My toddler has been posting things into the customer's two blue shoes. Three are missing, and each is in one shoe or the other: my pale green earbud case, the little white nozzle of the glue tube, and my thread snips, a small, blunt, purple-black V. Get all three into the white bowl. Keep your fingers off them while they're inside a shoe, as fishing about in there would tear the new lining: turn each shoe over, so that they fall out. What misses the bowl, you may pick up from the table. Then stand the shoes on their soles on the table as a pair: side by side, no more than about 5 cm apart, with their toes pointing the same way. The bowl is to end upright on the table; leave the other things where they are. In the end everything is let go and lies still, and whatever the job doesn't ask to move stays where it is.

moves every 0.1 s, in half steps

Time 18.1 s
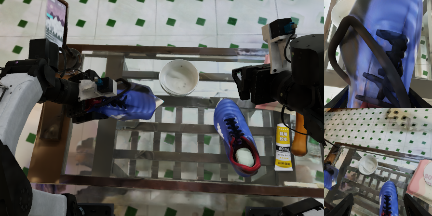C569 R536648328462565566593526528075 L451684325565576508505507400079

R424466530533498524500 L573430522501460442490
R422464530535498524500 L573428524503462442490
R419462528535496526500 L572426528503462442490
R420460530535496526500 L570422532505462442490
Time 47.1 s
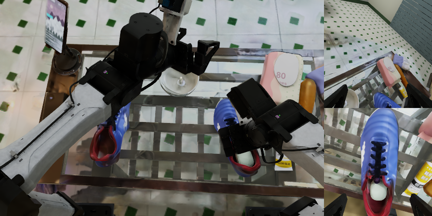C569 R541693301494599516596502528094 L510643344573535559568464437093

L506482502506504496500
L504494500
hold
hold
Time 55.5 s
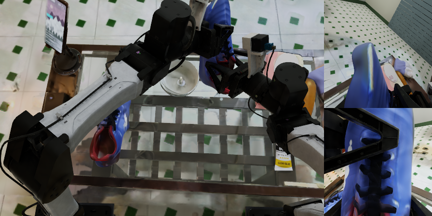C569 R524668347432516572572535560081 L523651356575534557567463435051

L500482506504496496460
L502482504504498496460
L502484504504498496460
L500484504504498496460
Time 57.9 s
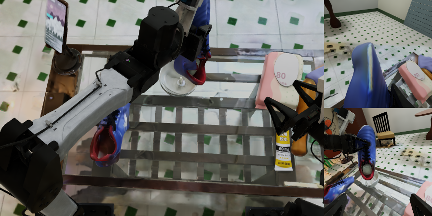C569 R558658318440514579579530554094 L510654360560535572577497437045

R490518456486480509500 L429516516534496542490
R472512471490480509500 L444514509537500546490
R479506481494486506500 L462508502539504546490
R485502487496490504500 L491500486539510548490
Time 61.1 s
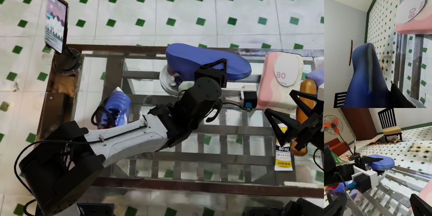C569 R554659314433515573572535559094 L527672341553534578509589455045

L461454526464482460490
L455462528464482462490
L453464529464482462490
L449466529464482460490
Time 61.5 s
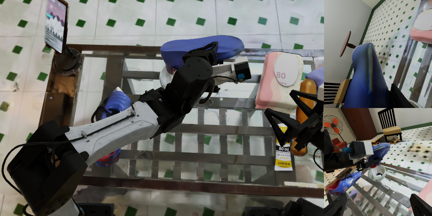C569 R554659314433515573572535559094 L522665348552533579533577446045

L447466529464484460490
L445468527464484458490
L443468527464484458490
L443472525464484458490
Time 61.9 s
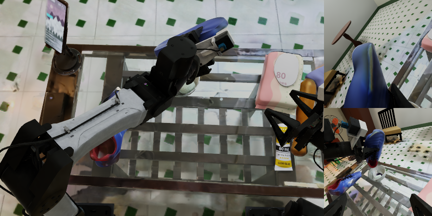C569 R554659314433515573572535559094 L514659355552532579555558440045

L443474523464484458490
R489504513 L443478521466486456490
R477506525 L443480519466486456490
R468510536 L456478510466488456490
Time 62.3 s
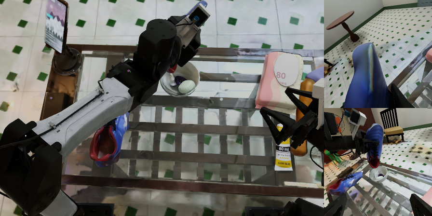C569 R550658316431515571571534562094 L506656362551532580572535440045

R472516546 L470474504464492456490
R479516549500508500500 L499468486463498454490
R481512551502510500500 L519464473463504454490
R481508551504510500500 L542466460462508456490
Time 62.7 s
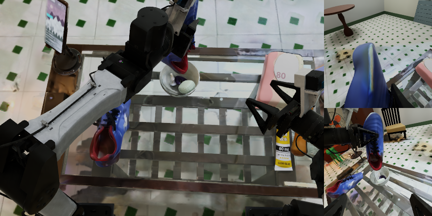C569 R544662322430517569570536562094 L506652363556531577579508439045

R479508549504510500500 L558470453460512458490
R481506547504510500500 L564480453458514460490
R484504543504510500500 L568496452458514466490
R488500537504510500500 L556518461461512474490
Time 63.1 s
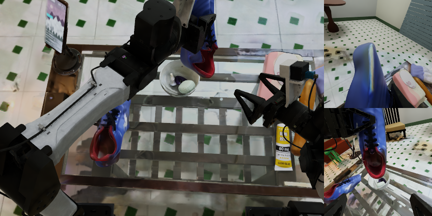C569 R539664328431518570571537561094 L515643359566527570575483436045

R492496530506508500500 L547536471463510484490
R493492526508506500500 L537548478465508490490
R497490524506506500500 L529546480470508494490
R497488520506504500500 L525536481476506495490
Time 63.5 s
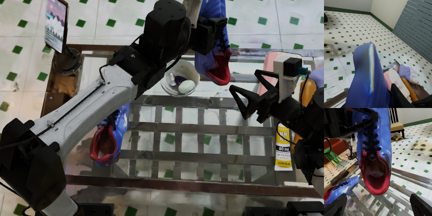C569 R537666331432518571572537559094 L520645357571529565571469437045

R497486518506504500500 L523530483480506497490
R497486518506504500500 L521526483482506497490
R495486516506502500500 L521528485482506499490
R495486516506502500500 L519530485482506499490
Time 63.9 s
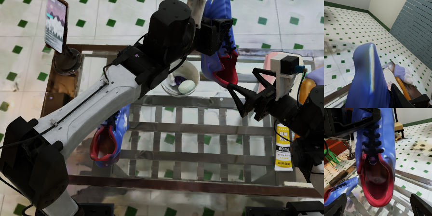C569 R536666333432518571572536559094 L523645356573528562568463437045

R499486514506502500500 L515530487484506501490
R501484512506502500500 L509530487486506503490
R503484510506502500500 L505530490488504505490
R503486510506502500500 L503528490490504505490
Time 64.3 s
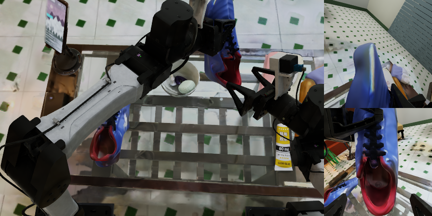C569 R536666333433518572572536559094 L525645355574528561567460438045

R503488510 L504528492490504507490
R502488508 L504528492490504507490
R500488506 L502526492492502506490
R500490504 L502520492494502504490
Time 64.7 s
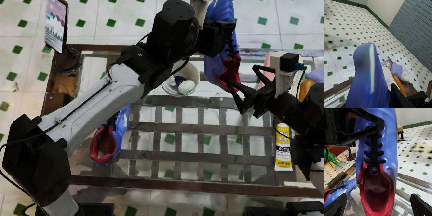C569 R536665334433517572573535559094 L525647355574531559567459438045

R500496502 L500512494
L500508498
L498506500
L498506500
L498504500
L498504500
L498504500
L498504500
L498504500
L498504500
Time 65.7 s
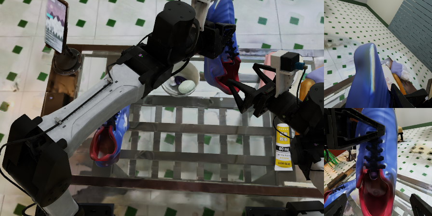C569 R536664334433516573573534559094 L525648354574532559567459438045

L498504500
hold
hold
hold
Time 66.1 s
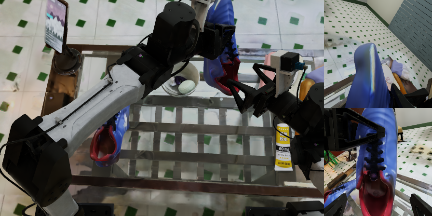C569 R536664334433516573573534559094 L525649354574533558567459438045

hold
R481504519496500496500
R464508538492500492500
R453508553492502492500
R461506556496506492500
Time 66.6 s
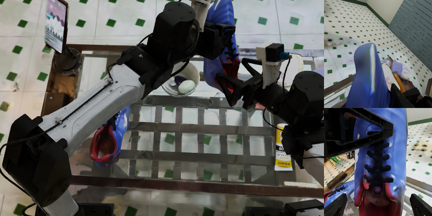C569 R529666339432521570572535560094 L525649354574533558567459438045

R471510550498508494500
R476506545502508496500
R488496533504506500500
R497488520506504500500
